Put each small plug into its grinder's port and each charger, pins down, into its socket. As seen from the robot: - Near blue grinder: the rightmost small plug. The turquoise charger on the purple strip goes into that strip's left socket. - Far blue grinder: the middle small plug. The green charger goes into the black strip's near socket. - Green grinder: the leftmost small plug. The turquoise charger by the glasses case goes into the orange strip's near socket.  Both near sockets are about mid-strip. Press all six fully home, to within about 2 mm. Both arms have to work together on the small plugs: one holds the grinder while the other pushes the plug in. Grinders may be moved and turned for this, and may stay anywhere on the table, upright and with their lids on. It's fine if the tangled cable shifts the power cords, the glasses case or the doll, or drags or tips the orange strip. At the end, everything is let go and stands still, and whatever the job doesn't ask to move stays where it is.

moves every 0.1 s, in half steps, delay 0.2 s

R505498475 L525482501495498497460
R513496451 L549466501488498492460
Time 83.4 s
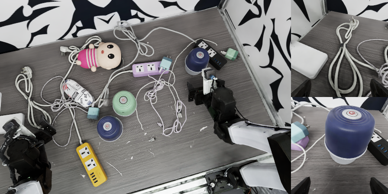C572 R558678328482546587597492524090 L397676282450543575582496557090

R517494429498498500500 L564446502486496491460
R516482436498494498500 L562438502486490489471
R516478444493490497500 L557456491477486488481
R516482448489488496500 L557474481471484487495
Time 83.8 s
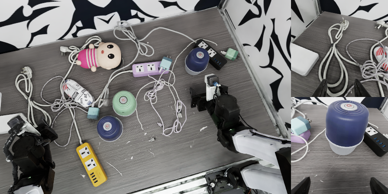C572 R560678322482547587597492524090 L405671283453546576584496554041

R525476450478480494500 L566468475467484486500
R531476449468472490500 L579456477464482484500
R526470456463466489500 L581458476469482486500
R513466461464462491500 L574474471469480488500
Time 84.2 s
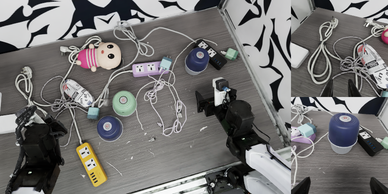C572 R564668315478545586596492529090 L419661286457556571583495555023

R501484455462460491500 L558504462468480490500
R501488453462462493500 L556516465466480492500
R503478453466462494500 L562510472472482491500
R504466458471462496500 L565502479476482492500
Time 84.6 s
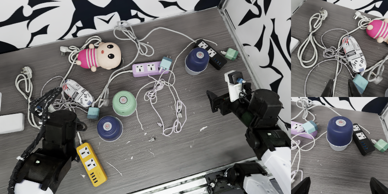C572 R570659313471556577591492541090 L435654286460567563582494558023

R507462460471462497500 L568500481478482492500
R504462458471462497500 L568502481478482492500
R504462456471464499500 L568502481478484494500
R494478458478470502500 L570502480478484492500
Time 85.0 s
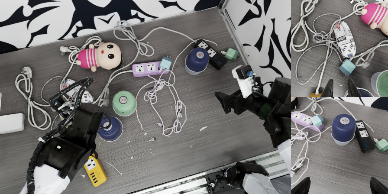C572 R573652311464565567585494552090 L447655286463575555580495560023

R486494462484478503500 L572502480478486492500
R481508467487486505500 L573502480478486490500
R486504478491492506500 L575506477476488490500
R489498486495494505500 L575508477476488490500
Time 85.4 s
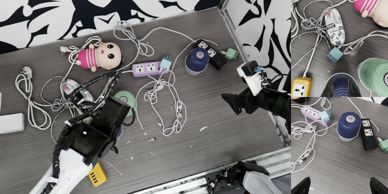C572 R575647308458571556578497562090 L463654286466582546577496564023

R490496490497494505500 L573508478476488492500
R493496493 L573516478474490491500
R495494497 L571522476474490491500
R498496500 L564526475474490493500
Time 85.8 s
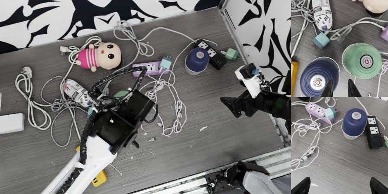C572 R574648306455572553576500565090 L478655287471587540575494566023

L564536475474490493500
L565544477474490493500
L561550478474490493500
L561554478474490491500
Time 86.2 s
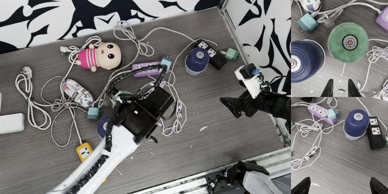C572 R574647306454572552576501565090 L490658287476592532573495568023

L559556478476492490500
L557552479476492492500
L539538478481494496500
L533532479483494497500
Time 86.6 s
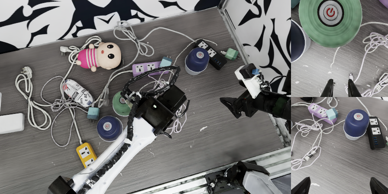C572 R574647306454572552576501565090 L503667287483596522570496571023

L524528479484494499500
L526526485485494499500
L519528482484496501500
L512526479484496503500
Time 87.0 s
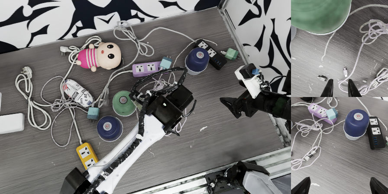C572 R574647306454572552576501565090 L510672287488598518569496572023

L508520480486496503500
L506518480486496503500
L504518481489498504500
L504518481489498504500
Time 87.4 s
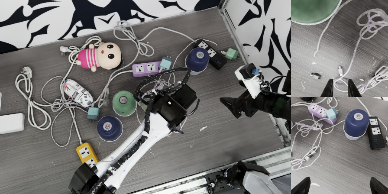C572 R574647306454572552576501565090 L514675287490598514568496573023

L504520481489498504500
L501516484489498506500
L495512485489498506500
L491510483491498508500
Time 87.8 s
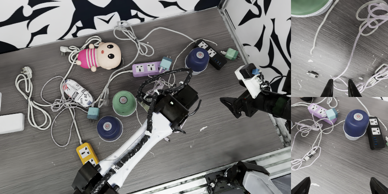C572 R574647306454572552576501565090 L516676286492599513568496573023

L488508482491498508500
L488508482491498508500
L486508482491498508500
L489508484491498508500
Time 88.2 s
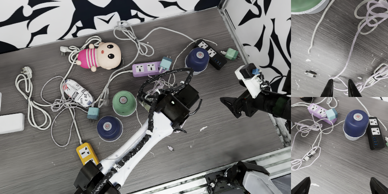C572 R574647306454572552576501565090 L517676287492599512568496574023

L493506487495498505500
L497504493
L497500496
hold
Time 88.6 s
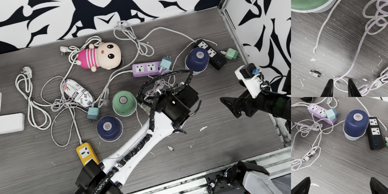C572 R574647306454572552576501565090 L516677285489599509567501574023

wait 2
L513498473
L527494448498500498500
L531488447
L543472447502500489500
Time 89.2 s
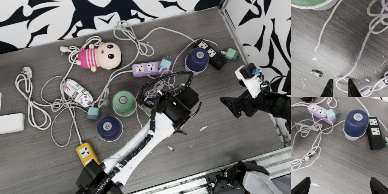C572 R574647306454572552576501565090 L516679282487599507567504574023

L540464456503496483500
L539462458502494481500
L528466476503494483500
L529472480503496483500
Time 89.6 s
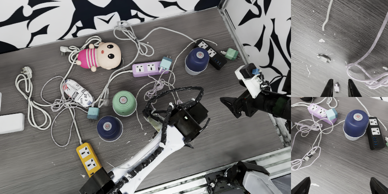C572 R574647306454572552576501565090 L520681272486599503568507573023

L529478482501496484500
L527478481501496484500
L527474483503498483500
L526472485503498483500
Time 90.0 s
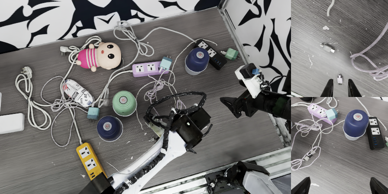C572 R574647306454572552576501565090 L523681267489599500566507575023

L526470489503498483500
L525472491503498483500
L525474491503498485500
L521474492503498485500
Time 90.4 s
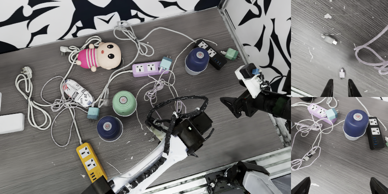C572 R574647306454572552576501565090 L525681264492600498566507575023

L520472496506498487500
L516470501506500489500
L515470505506500489500
L513470506506500489500
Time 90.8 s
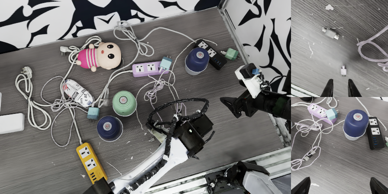C572 R574647306454572552576501565090 L526682262494600497565506576023

L513470506506500489500
L514470508506500489500
L511474506506500491500
L507484505503500495500
L502494502
